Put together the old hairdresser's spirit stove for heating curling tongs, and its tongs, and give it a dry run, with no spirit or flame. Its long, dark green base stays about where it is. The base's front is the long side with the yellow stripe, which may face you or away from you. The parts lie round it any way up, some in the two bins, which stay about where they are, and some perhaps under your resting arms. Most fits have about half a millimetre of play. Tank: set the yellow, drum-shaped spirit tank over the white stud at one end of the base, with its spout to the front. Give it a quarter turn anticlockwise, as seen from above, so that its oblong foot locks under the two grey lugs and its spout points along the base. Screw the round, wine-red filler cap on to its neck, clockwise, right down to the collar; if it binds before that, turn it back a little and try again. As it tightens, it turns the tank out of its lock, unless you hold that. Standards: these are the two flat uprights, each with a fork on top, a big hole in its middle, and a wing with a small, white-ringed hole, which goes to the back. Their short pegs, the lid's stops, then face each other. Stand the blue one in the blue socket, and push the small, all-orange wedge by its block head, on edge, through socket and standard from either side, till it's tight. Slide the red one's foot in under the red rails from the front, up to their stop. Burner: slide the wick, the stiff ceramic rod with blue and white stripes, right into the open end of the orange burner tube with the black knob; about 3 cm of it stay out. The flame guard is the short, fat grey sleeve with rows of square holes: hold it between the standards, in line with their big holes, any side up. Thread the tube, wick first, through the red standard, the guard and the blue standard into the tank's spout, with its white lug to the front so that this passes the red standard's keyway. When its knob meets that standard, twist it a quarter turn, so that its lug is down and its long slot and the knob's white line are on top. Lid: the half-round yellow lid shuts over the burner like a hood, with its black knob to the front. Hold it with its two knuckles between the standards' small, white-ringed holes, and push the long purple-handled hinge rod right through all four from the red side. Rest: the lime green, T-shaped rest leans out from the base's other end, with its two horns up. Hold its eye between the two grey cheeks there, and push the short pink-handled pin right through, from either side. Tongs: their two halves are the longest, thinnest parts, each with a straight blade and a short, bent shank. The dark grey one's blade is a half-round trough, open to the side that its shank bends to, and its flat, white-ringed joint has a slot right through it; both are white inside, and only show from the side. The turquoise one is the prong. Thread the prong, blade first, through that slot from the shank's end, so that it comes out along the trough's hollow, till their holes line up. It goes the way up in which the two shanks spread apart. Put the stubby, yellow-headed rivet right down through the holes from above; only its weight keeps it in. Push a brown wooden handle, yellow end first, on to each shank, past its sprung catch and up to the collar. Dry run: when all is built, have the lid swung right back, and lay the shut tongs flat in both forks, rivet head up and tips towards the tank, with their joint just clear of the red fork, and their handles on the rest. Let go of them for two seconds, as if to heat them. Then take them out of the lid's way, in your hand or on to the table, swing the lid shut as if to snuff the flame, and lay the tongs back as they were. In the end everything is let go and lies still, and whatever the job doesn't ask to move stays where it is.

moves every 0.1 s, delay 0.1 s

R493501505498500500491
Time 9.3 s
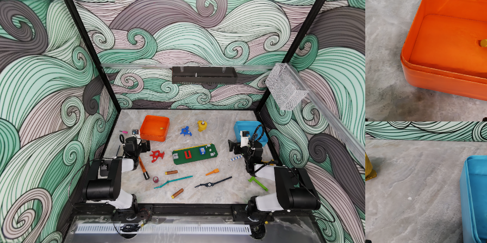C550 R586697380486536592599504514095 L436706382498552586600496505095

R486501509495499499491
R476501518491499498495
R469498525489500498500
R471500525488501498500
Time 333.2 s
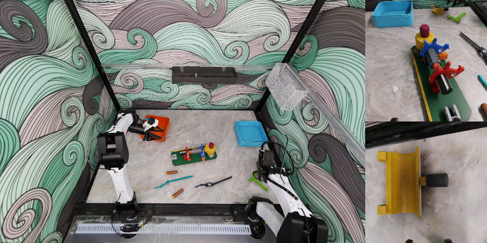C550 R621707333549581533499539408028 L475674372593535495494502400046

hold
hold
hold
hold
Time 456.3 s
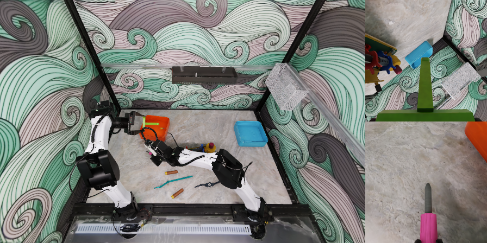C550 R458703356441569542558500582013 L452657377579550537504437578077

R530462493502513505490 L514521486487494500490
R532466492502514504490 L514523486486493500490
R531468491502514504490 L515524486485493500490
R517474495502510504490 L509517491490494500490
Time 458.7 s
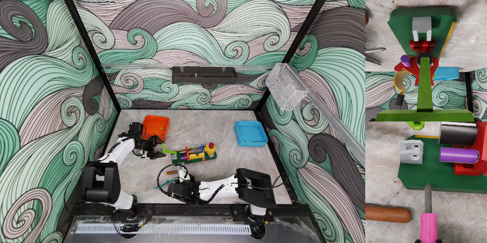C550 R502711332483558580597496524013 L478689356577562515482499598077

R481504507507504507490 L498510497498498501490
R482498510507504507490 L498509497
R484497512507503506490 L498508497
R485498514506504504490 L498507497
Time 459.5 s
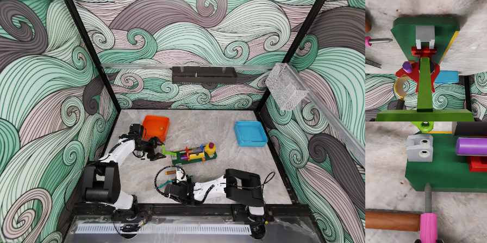C550 R498716333482556581598499522013 L477691355576563515481501598077

R491497515505503502490
R491497512505502502490
R491497509505502502490
R491497509505502501490
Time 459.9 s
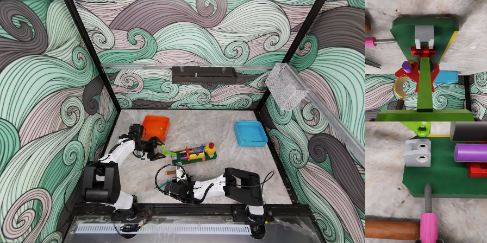C550 R497716335483555582598499521013 L477691355576563515480500598077

R492498508505502501490
R492498508505502501490
R494498508504502501490
R497497506503502501490
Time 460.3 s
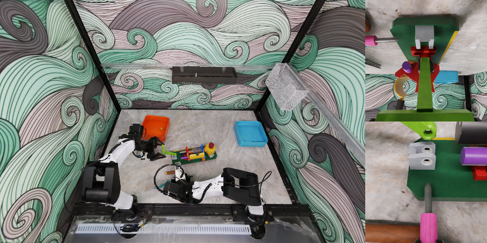C550 R496716336483553583598499521013 L477691355576563515480500598077

R499497504
R499498502
hold
hold
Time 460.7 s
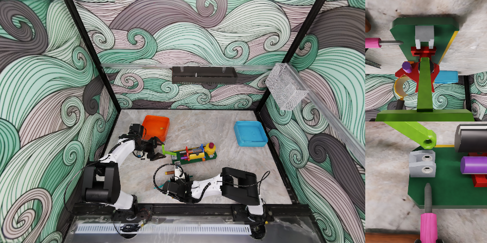C550 R495715337483551584598500519013 L477691355576563515480500598077

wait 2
L500503500
L500506500500501501490
L500508501
L499509502
L499508503
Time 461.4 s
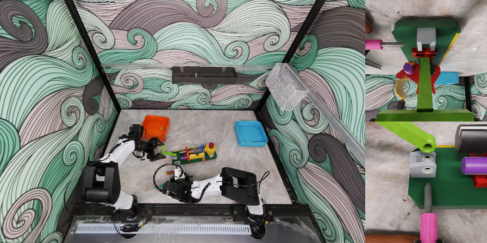C550 R495715337484551584598500519013 L477692355576563515480501598077

L499507503
L500506503
L500506503
L500506502
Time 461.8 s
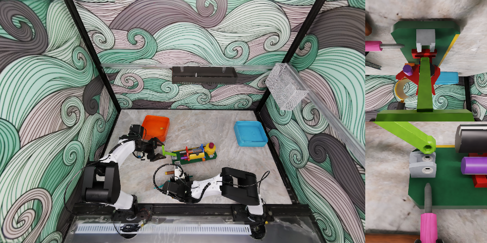C550 R495715337484551584598500519013 L477692355576563515480500598077

L500506502
L500505501
L500503501
hold
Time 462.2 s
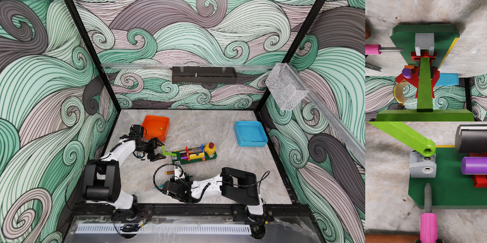C550 R495715337484551584598500519013 L477694355576563515481501598077

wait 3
L498502500
L497503501499499500490
L497506500
L498507500
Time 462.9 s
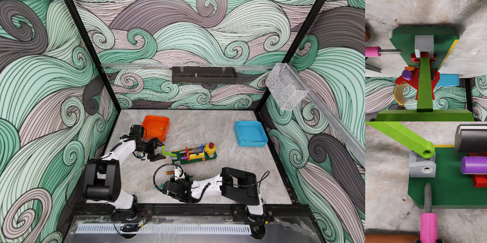C550 R495715337484551584598499519013 L477695356576564514481501598077

L498506501
L498507501
L498508501
L498507501
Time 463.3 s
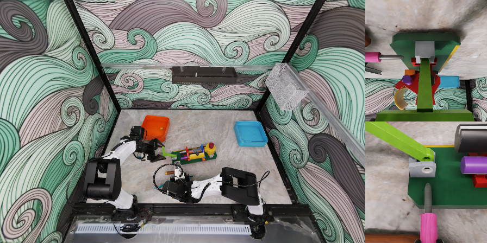C550 R495715337484551584598499519013 L477697355576564514481501598077

L498506501
L498505501
L499503501
L500502500
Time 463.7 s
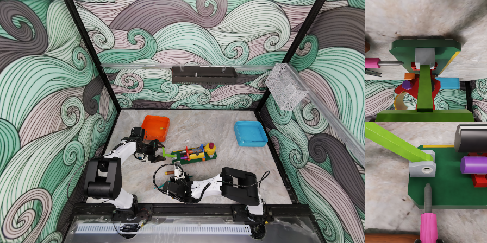C550 R495715337484551584598499519013 L477699355576564514481501598077

hold
hold
hold
hold
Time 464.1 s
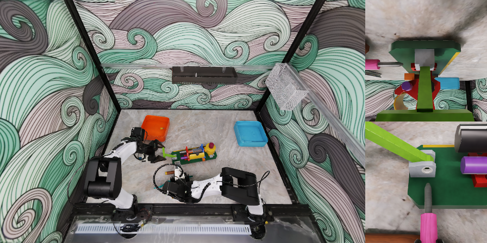C550 R495715337484551584598499519013 L477699355576563514481500598077

R499501502
R499501505
R498500507
R497499507
R496498508
R495498507
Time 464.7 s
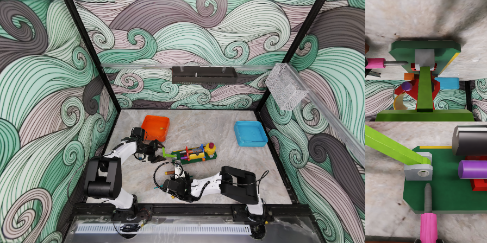C550 R496716340485552584598498518013 L477699355576563514481501598077

R495499504
R495498502
R495498500
R496498500
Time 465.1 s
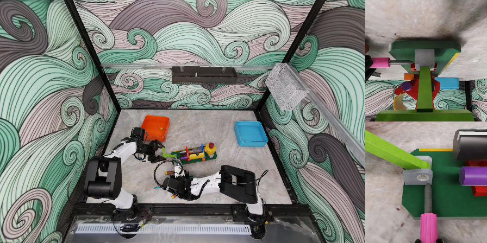C550 R496716341485552584598498519013 L477699355576563514481501598077

R496498500
R496498500
R497498500
R498499500
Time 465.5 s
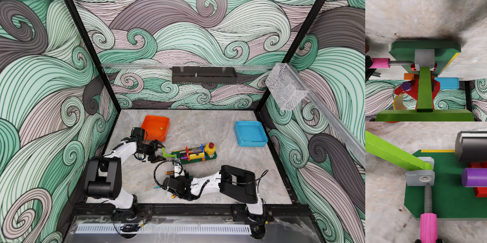C550 R495715341484552584598499519013 L477699355576563514481501598077

hold
hold
hold
hold
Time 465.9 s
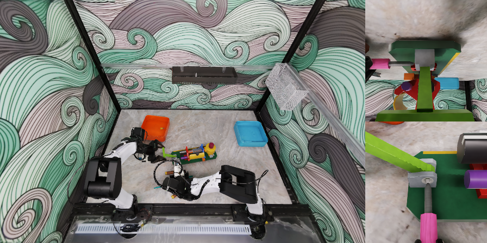C550 R494715341484551584598500519013 L477699355576563514481501598077

hold
R500500501500500500507
R500500502
R499500504
R499500506
R499500509
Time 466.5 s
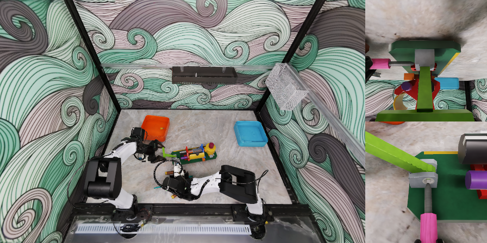C550 R494715341483551584598500520014 L477699355576563514481501598077

R498499510
R497498509
R498499510
R498500510
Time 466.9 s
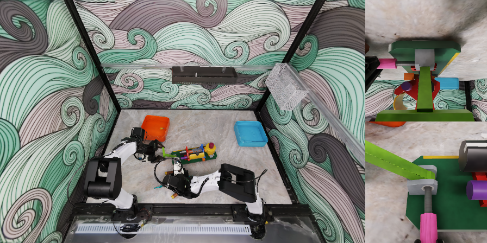C550 R494715344483551584598500519014 L477699355576563515481501598077

R498500509
R498500509
R499500509
R499500509
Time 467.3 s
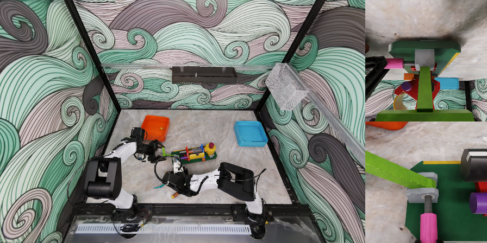C550 R493715346483551584598500519014 L477699355576563515481501598077

R498500509
R498500510
R498500509
R499500509
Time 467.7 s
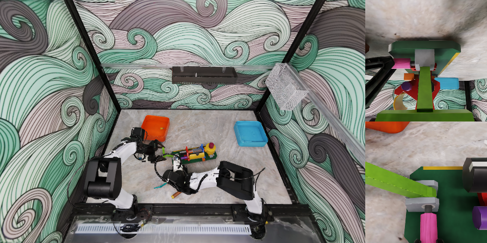C550 R493715349483551584598500519014 L477699355576564515481501598077

R499500508
R499500506
R499500504
R500500503
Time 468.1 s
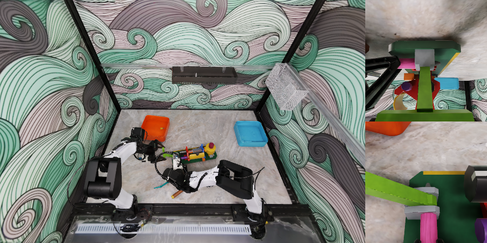C550 R493715350483551584598500520014 L477699355576564515481501598077

R500500503
R500500503
R500500503
R500500502
R500500500
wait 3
R500500500500500500514 L500500500500501500514
R500500500500500500514 L500500500500501500514
R500500500500500500509 L500500501501501500513
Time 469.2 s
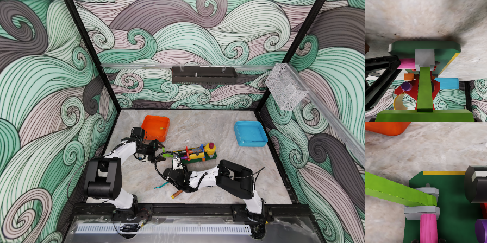C550 R493715351484551584598500519022 L477699355576564514481501598083

R499499498 L501498501
R499499497 L501498502
R499499498 L501498502
R499498494 L498495501
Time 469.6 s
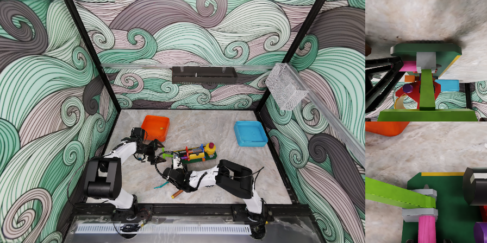C550 R493715351484551584598499519027 L477700355575565514481501598090

R500496491 L495493501
R504490483 L487486498
R508484475 L481481495
R521479471 L481478490503505500500
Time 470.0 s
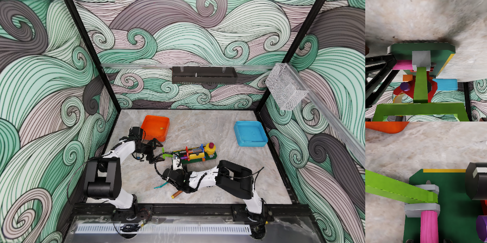C550 R492716349483552584598499520027 L474698356574565516480499598090

R535474473 L485478485505509501500
R536478483502503501500 L493483484505510500500
R540482492503504500500 L498489483506511501500
R544486496503504500500 L501493483507513501500
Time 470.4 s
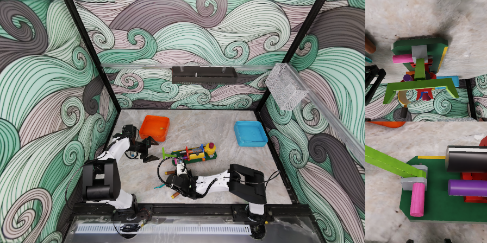C550 R499711341481553582598500522027 L468693355573566515486494599090

R551488497503503499500 L502493484509514502500
R550483499503503501500 L502493486510515502500
R548480502503503502500 L502493487511515503500
R547481504503502501500 L501494487511515504500
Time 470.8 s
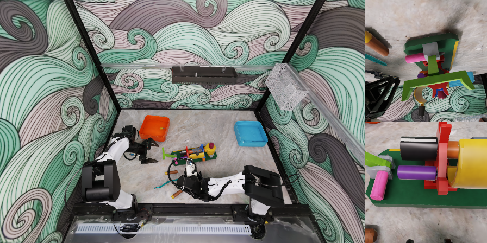C550 R512709339483554583598499521027 L468692351574567511499486599090

R547483504 L501496487512515504460
R546486504 L500497487512515505460
R545487503 L500498487512515505461
R544487504 L500499486511515506481
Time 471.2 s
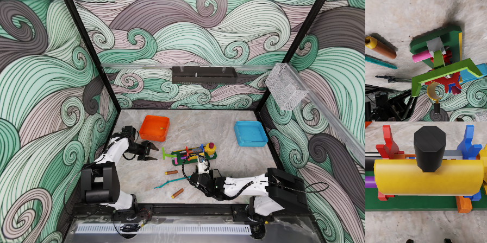C550 R527703340484552584598500518027 L468691349573568509512474596046

R544488504 L501499486511516506491
R543490504500498498500 L501500485511516506500
R543492505499497496500 L501500485511516506500
R543493506499497495500 L501501485511516506500
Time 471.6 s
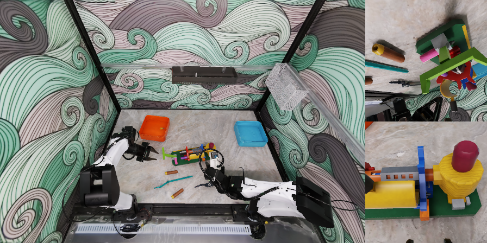C550 R541697343484549585599503517027 L468691346571571507527465590032

R541493506498496495500 L501501485510516506500
R538493507498495494500 L501503484510516506500
R535493509497494494500 L500504484510516506500
R532494510497494494500 L500504484510516505500
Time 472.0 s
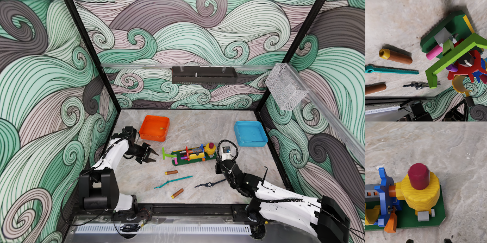C550 R555690348486548587599503514027 L468690344568573506540456580032

R526492514497493495500 L500504483510516506500
R519485518498492497500 L501505482510516506500
R513478521499491498500 L501505482510516506500
R501472527501491500500 L500506483510516506500
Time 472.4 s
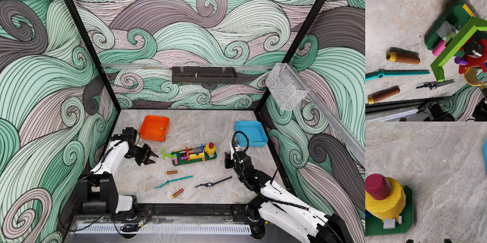C550 R567688354490552585599500512027 L468690341565576505553450568032

R493472531501491500500 L499506484510517506500
R489475530501492500500 L500506484509516506500
R482475531502494501500 L500506484510517506500
R476474531503495501500 L500506483511517507500
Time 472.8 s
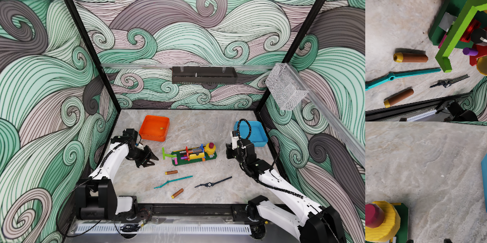C550 R568682364487555583599499516027 L467690338562578504564446554032

R477478526504496502500 L499506485510515506500
R478480520504497502500 L499506484511517507500
R480482515505498502500 L498507484512519507500
R485483511505499502500 L499508482514521508500
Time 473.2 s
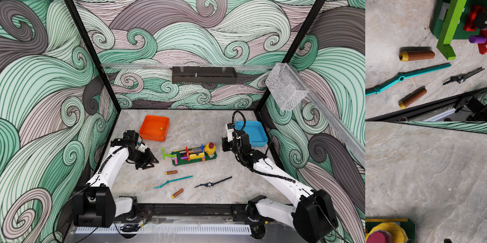C550 R562679372485556582598499519027 L468690334559581505574444537032

R492486508505500502500 L498508482515522509500
R498487505505501503500 L498508482516523509500
R498487504505501503500 L498508483516523509500
R498487504505501503500 L498508484516522509500
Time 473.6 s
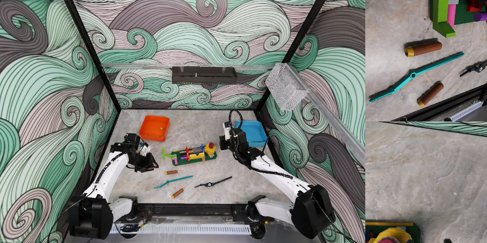C550 R560678373484556581598498520027 L468691329555584506583445512032

R498487504505501503500 L498508484516522509500
R498488504505501502500 L497509485517522509500
R498490503504501502500 L497509486517522509500
R499492501 L497509487517522509500
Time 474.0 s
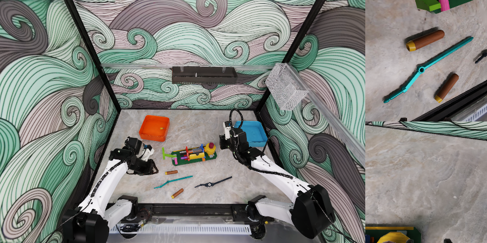C550 R559677374484554583598499520027 L468692324550586509586451486032

R499494500 L497509489517523509500
R500496499 L497509489517523509500
R500497499 L497510490517522509500
R500498499 L498510490517522509500
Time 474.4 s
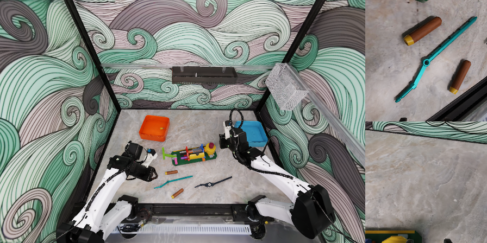C550 R559675375484552584598500519027 L467693319547588512583461460032

L498510491517522509500
L498510492517521509500
L497509494517520508500
L497508497514515506500
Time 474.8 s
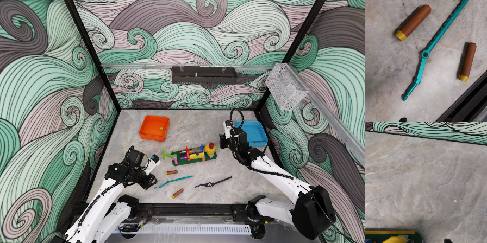C550 R559675374484551584598500519027 L467695315544588517574475438032

L498507499513513506500
L499507499512513506500
L500507498512513505500
L499507500511511504500
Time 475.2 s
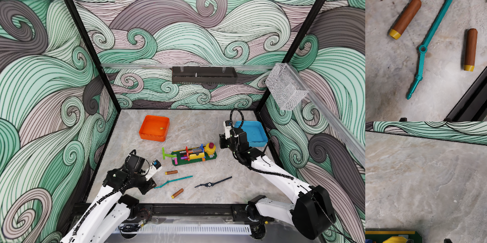C550 R559675374484551584598500519027 L467696312543588520565485426032

L499506501510509504500
L500505503508506503500
L501503505506504502500
L500502506505502501500
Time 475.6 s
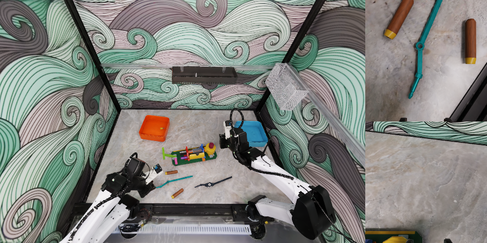C550 R559675374484551584598500519027 L466697310542588522559492420032

L501502507504501501500
L501502507504501501500
L501501507504501501500
L501501506503501500500
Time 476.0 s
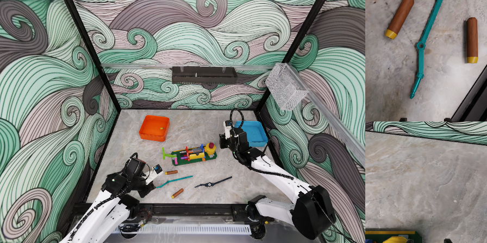C550 R559675374484551584598500519027 L466698311541588523559493419032

L501500504
L501500503
hold
hold
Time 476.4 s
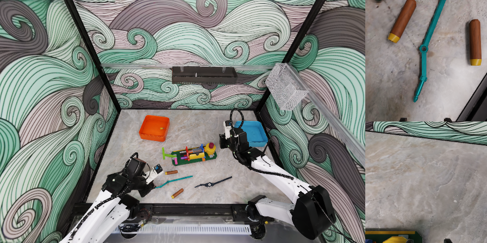C550 R559675374484551584598500519027 L467698312542588524558495418032

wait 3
L500502499498498500500
L500503498497498501500
L503509500498498500500
L505516502498497500500
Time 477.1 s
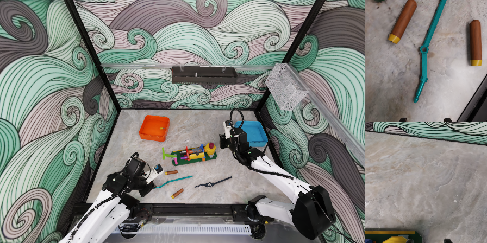C550 R559675374484551584598500519027 L467698312541588524558495418032

L509528506500497500500
L513534510501497500500
L511525511503497500500
L512520515504496499500
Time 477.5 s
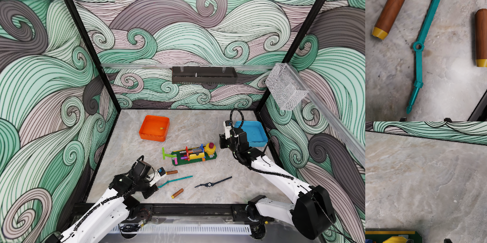C550 R559675374484551584598500519027 L469709311539590520556494418032

L513516517506495497500
L512518515505496498500
L511516513504496498500
L511510514504497498500
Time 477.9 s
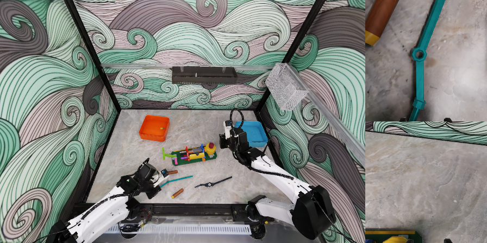C550 R559675374484551584598500519027 L471716313539590522557495418032

L510508513504497497500
L508504510503497497500
L507503508503497497500
L507502508503498498500
